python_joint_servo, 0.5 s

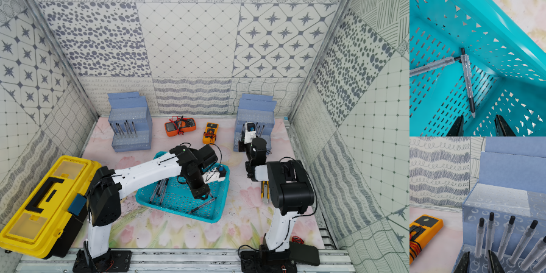R joints 5 108 46 53 -2 -4, 511 -264 141, 98 10 -17, 11 -99 6, 18. L joints -55 116 101 -65 13 11, 215 -63 117, -11 -26 -96, -91 -37 21, 33. Camera -115 -67 888, 63 0 -78, 0 -100 1
right.servo_j([0.083, 1.882, 0.809, 0.918, -0.030, -0.071])
right.gripper.move(0.018)
left.servo_j([-0.961, 2.026, 1.762, -1.143, 0.220, 0.190])
left.gripper.move(0.033)

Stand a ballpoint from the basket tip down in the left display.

right.gripper.move(0.017)
left.servo_j([-0.938, 2.094, 1.890, -1.201, 0.141, 0.695])
